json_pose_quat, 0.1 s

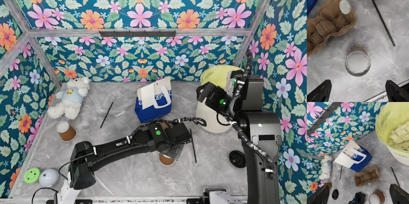R 293 -261 417, 81 23 -54, -13 -82 -55, 91. L 213 -128 160, 32 -20 -93, -47 -88 2, 84. Camera -113 -57 895, 62 -1 -78, -1 -100 0
{"right": {"position": [0.293, -0.261, 0.417], "rotation": [0.229, -0.856, 0.188, -0.423], "gripper": 0.091}, "left": {"position": [0.213, -0.128, 0.160], "rotation": [0.057, 0.952, -0.237, 0.185], "gripper": 0.084}}

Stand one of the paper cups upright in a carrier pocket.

{"left": {"position": [0.213, -0.127, 0.138], "rotation": [0.044, 0.952, -0.249, 0.172]}}
